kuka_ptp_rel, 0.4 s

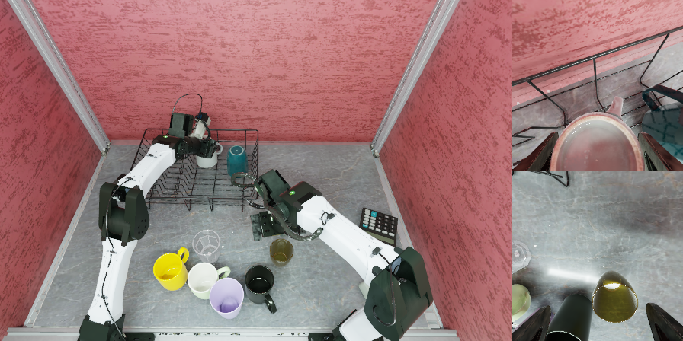R joints 36 88 76 -62 2 25, 269 -115 146, 22 13 -97, 20 -98 -8, 94. L joints -15 141 130 -31 9 5, 630 119 121, 66 -32 -68, -40 -92 3, 73. Camera -107 -58 879, 63 -1 -78, 0 -100 1

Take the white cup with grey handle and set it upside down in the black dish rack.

R: PTP_REL {A1 0.23, A2 0.55, A3 0.05, A4 -2.86, A5 0.38, A6 0.08}
R: GRIP(92.8)
L: PTP_REL {A1 0.00, A2 0.19, A3 0.16, A4 -0.10, A5 0.01, A6 -0.09}
L: GRIP(32.1)
